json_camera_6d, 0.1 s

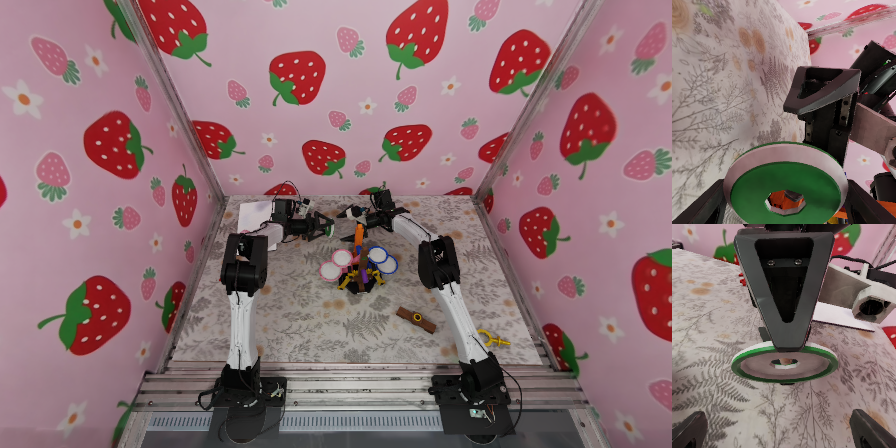R 23 14 1026, -96 23 15, -15 -88 45, 95. L -34 12 1018, 93 1 38, 34 -44 -83, 79. Camera 886, -1 -63 -78
{"right": {"position": [0.023, 0.014, 1.026], "rotation": [-0.237, -0.406, -0.883, -0.145, -0.884, 0.445], "gripper": 0.095}, "left": {"position": [-0.034, 0.012, 1.018], "rotation": [-0.158, -0.897, 0.414, 0.343, -0.443, -0.828], "gripper": 0.079}}

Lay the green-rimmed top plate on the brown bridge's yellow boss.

{"right": {"position": [0.023, 0.014, 1.027], "rotation": [-0.239, -0.406, -0.882, -0.145, -0.883, 0.446], "gripper": 0.096}, "left": {"position": [-0.023, 0.019, 1.029], "rotation": [-0.138, -0.906, 0.401, 0.277, -0.424, -0.862], "gripper": 0.075}}
